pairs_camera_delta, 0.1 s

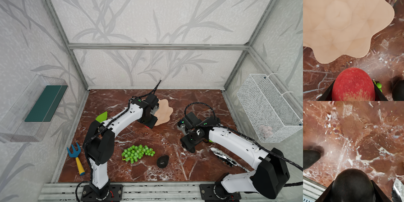R 199 237 821, -13 52 84, 84 -39 37, 57. L -14 136 889, 14 45 88, 85 40 -34, 53. Camera 893, 1 -64 -77

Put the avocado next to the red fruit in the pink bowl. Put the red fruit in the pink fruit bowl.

R: position x=+5 y=-11 z=+15 rotation rx=+0.6 ry=-1.6 rz=-1.9 grip=-41 | L: position x=-2 y=-31 z=+33 rotation rx=+2.0 ry=+1.6 rz=+2.6 grip=-40
